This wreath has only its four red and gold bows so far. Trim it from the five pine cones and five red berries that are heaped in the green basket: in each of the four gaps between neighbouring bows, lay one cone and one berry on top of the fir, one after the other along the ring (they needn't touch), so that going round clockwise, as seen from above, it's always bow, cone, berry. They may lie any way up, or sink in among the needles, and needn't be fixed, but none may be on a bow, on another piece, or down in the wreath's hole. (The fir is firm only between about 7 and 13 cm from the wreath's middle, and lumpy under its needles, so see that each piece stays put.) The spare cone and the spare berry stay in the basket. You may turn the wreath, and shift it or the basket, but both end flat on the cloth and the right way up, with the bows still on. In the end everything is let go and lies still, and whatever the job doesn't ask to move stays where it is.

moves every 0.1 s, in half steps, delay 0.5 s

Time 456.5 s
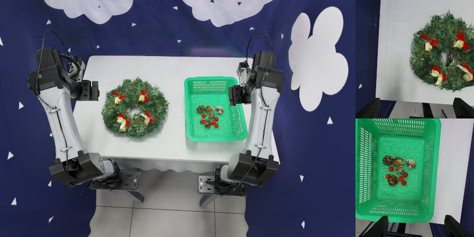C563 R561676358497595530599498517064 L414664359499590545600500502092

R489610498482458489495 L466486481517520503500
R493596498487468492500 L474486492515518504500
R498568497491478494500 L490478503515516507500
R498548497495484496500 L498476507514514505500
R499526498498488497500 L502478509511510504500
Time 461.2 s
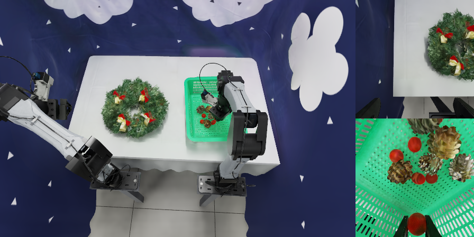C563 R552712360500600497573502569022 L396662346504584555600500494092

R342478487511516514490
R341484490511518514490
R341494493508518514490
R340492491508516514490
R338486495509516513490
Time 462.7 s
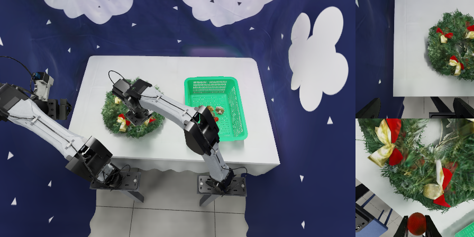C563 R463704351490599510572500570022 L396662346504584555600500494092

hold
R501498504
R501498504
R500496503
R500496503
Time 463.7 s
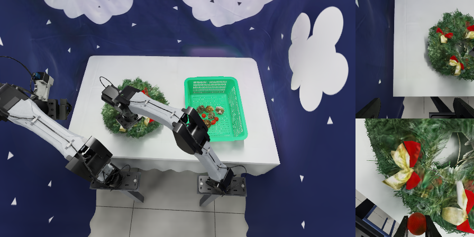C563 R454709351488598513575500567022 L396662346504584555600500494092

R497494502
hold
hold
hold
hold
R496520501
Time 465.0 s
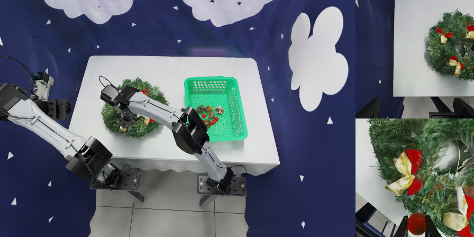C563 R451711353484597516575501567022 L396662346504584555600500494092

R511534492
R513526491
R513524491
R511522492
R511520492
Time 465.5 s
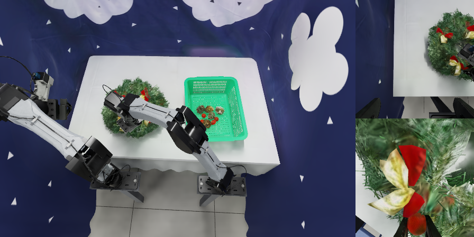C563 R451722353486598515575500567022 L396662346504584555600500494092

R511520492
R510514493
R505506496
hold
hold
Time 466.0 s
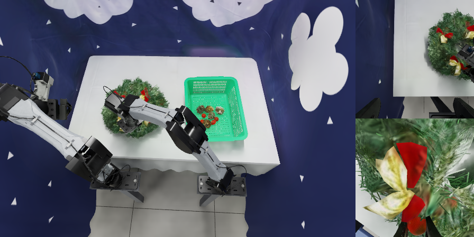C563 R452723353486598515575500567022 L396662346504584555600500494092

hold
hold
hold
R497498500501500502514
R497498500501500502511
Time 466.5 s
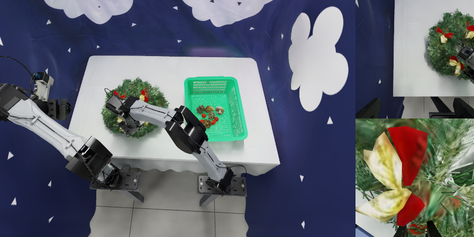C563 R453726352488598514575500567022 L396662346504584555600500494092

R500498500500500500509
R500496500
R499496498
R500496500
R489452506504500505500
R479408513507500512500
R475366516509500516500
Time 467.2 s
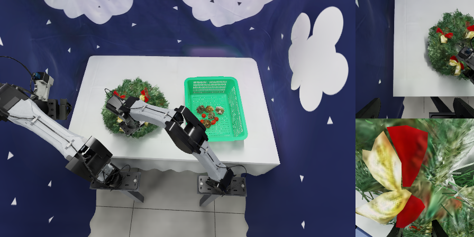C563 R453726352488598514575500567032 L396662346504584555600500494092

R478342514509500516500
R517346520508498511500
R547358530508494511500
R593404538505488506504
R626436553504484505500
R650466551502480499506
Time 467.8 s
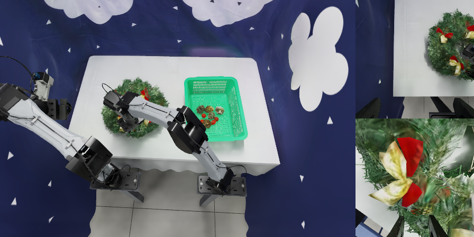C563 R453716352489599513575499567032 L396662346504584555600500494092

R651486543498474494500
R648494535496470495505
R648494535496470495500
R647490534498468497500
R647490534496468498500
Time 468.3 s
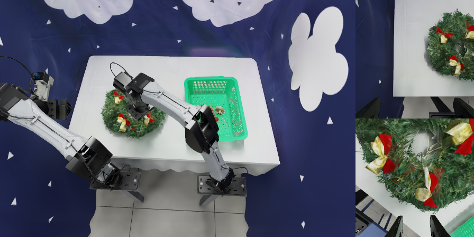C563 R469699357489599513574499567036 L396662346504584555600500494092

R647490531495466496506
R645488532496466498506
R643484532499466498506
R643484532499464498500
R641486536499464498500
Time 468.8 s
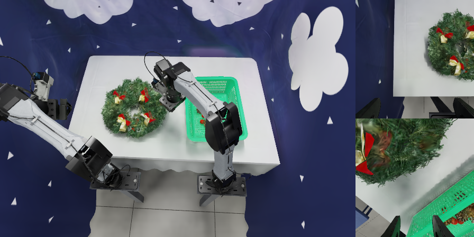C563 R505700368494600507567499574041 L396662346504584555600500494092

R638488542502464499500
R620522545500464497505
R606556539496466495505
R569576526496470495500
R544586512496474495500
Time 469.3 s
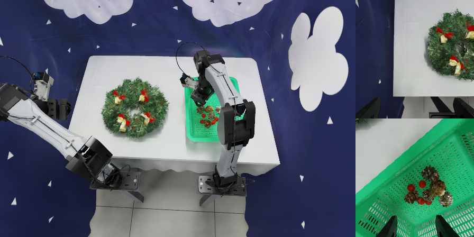C563 R534700374497600501559501580050 L396662346504584555600500494092

R522572496492480496500
R514558492493486498500
R512534493496492498500
R511520494496494498500
R510510497
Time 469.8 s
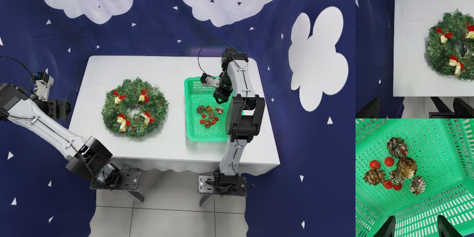C563 R555707382498600501548500588054 L396662346504584555600500494092

R510510497
R510510497
R510510497
R509508498
R504506499
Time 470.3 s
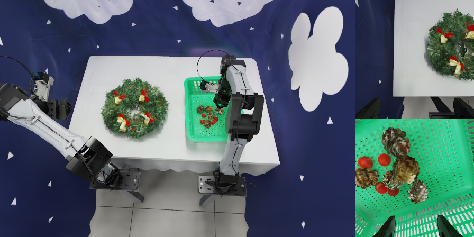C563 R556715382499600499542501591054 L396662346504584555600500494092

R503504500
hold
hold
hold
hold
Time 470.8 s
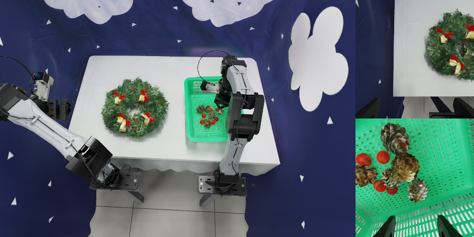C563 R557715382500600499541501591054 L396662346504584555600500494092

R503522500
R506544501
R504566495
R501574492
R500564493
R498550491
R500534493
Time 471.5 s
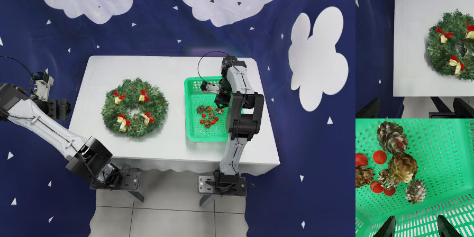C563 R558717383500600500540500592054 L396662346504584555600500494092

R499526496
R499514496
R499508496
R500502497
hold
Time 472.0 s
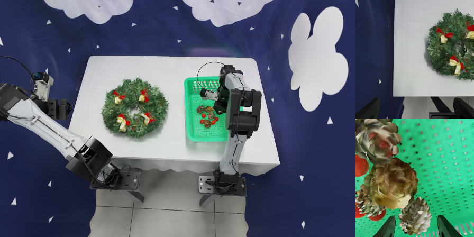C563 R558730382500600499540501591054 L396662346504584555600500494092

hold
R499502498498500501460
R499502498498500501460
R499502498500500500466
R499500498500500500475
R499500498498500501475
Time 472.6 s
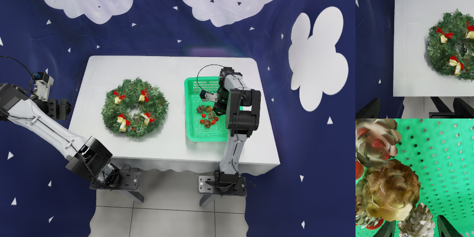C563 R558733382500600498540502591054 L396662346504584555600500494092

R499500498500500500475
R501458514506500501490
R500418527512498499490
R501372532514496499490
R502338536522494499490
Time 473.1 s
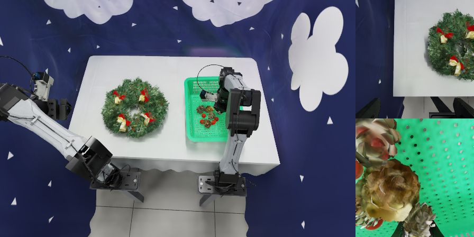C563 R559733382500600498540502591025 L396662346504584555600500494092

R486320525522488499490
R474314519524482499490
R431348504523468501490
R389382487521454502490
R353426469517442503490
R343452462517438503490
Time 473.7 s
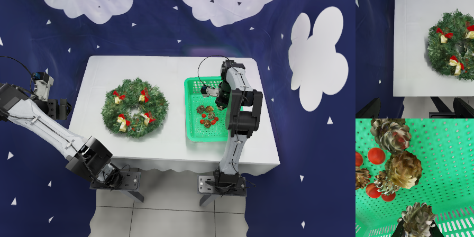C563 R559719381500600494539506592025 L396662346504584555600500494092

R344470453514438502490
R346484447510440503490
R351488446508440501490
R351488446508440501490
R350486449510440503490
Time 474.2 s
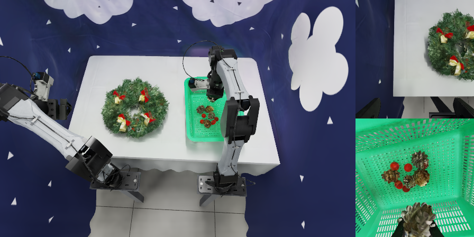C563 R537699378500600500509500600025 L396662346504584555600500494092

R349486457510440503490
R343484466512440503490
R342484467512440503490
R346486467511442504490
R352488465511444504490
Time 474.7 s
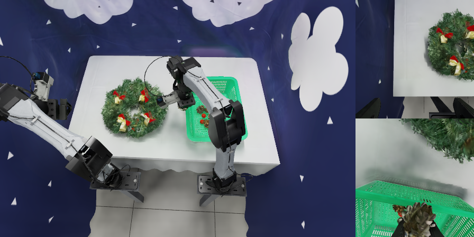C563 R508700368500600501470499595025 L396662346504584555600500494092

R380506472508452504490
R403518477508460504490
R443522487508476504490
R466520498506486505490
R484506499505492504490
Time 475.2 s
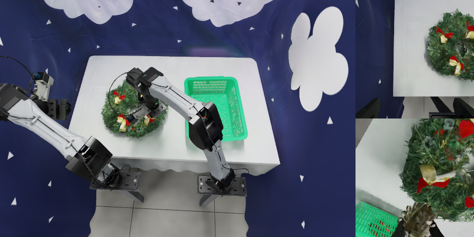C563 R475701360497600504434495575025 L396662346504584555600500494092

R496502495
R495496496
R495494496
R495492496
R495492496
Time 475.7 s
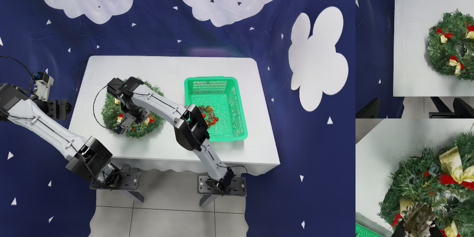C563 R461707356495600505421493560025 L396662346504584555600500494092

R495492496
R495492496
R496492498
R497492500
R498492501
R498492501
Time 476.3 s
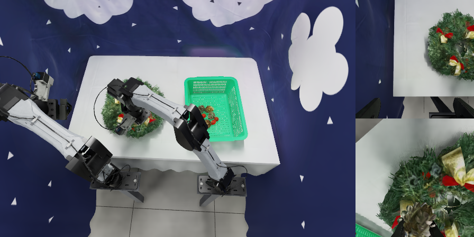C563 R461707356496600506420493559025 L396662346504584555600500494092

R497494500
R497494500
R498494501
R498494501
R498494501
R498494501
R498494501
R498514501
R497534502
R502558496
R508574491496502495490
R510568490496502495490
R512558489495500494490
R511542492496500495490
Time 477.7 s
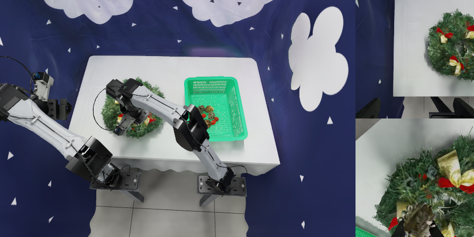C563 R459708357493600507419490558025 L396662346504584555600500494092

R510536493
R511530492496502495490
R511522492495502494490
R511518492496502495490
R510516493496500495490
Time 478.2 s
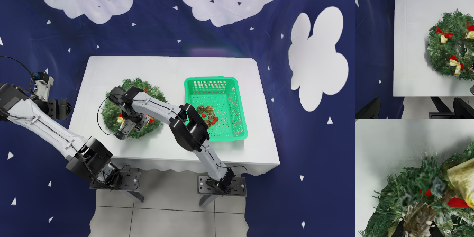C563 R458719357493599508419490558025 L396662346504584555600500494092

R511518492496500495490
R511516492496500495490
R508514494
R503508498
R503506498
R503506498
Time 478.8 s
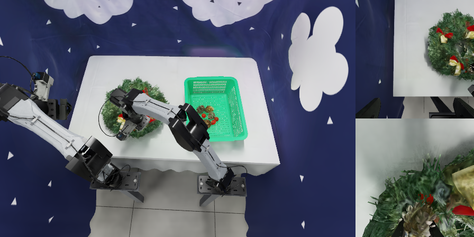C563 R458721357493599508419490558025 L396662346504584555600500494092

R502504499
hold
hold
R498500501500500500514
R498500501500500500511
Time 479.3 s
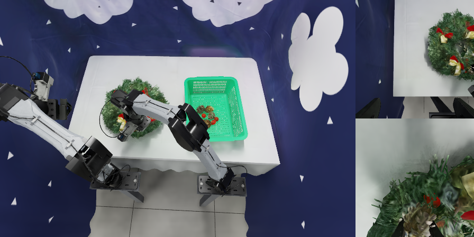C563 R459723356495600506419492558025 L396662346504584555600500494092

R498500501500500500509
R498500501
hold
hold
R490458507504500505500
R479416513507500510500
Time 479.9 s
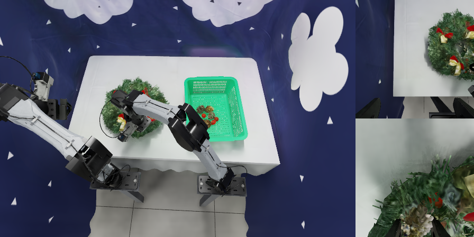C563 R459723356495600506419492558036 L396662346504584555600500494092

R481376514508502511500
R488358511508504511500
R528374514504524509500
R561392525503546510500
R597432530498566507500
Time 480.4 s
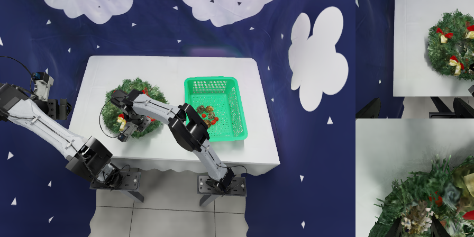C563 R459721356495600506419492558036 L396662346504584555600500494092

R618452542499582508500
R635476535496588505506
R635494528494590502506
R632500524494590502506
R632498524495592504500
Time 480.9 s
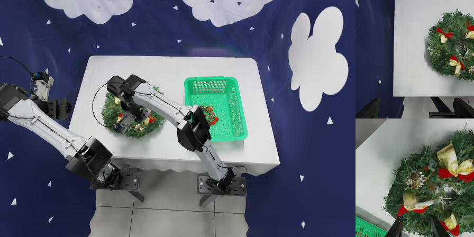C563 R463700357494600507426491566036 L396662346504584555600500494092

R632496524495592504500
R631496523495592504500
R627494523497590502506
R623492521498588504506
R623490521498588504505
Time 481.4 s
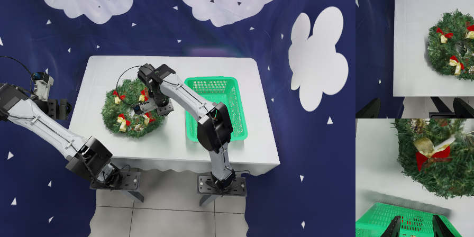C563 R491698363499600506471494596043 L396662346504584555600500494092

R626490519498588504500
R620498518496588505500
R615508515496588505500
R595532507496584505500
R578554505495582506500
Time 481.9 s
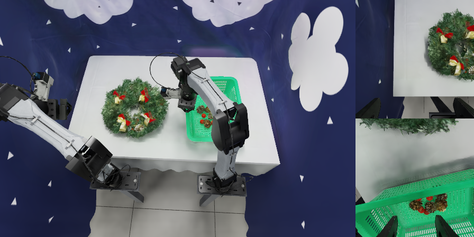C563 R521698369502600503534497594049 L396662346504584555600500494092

R549570499495570506500
R530580497495560506500
R511572492494544505505
R504558489491534504505
R503536490492522503500
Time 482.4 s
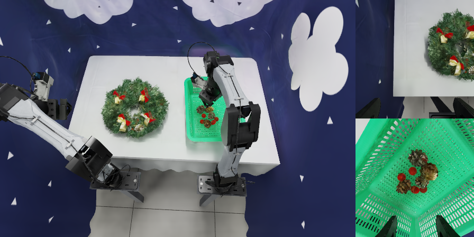C563 R544702373503600501578497562050 L396662346504584555600500494092

R502522493495514504500
R502516493495510504500
R502514493495508504500
R502514493495506504500
R502514493495506504500
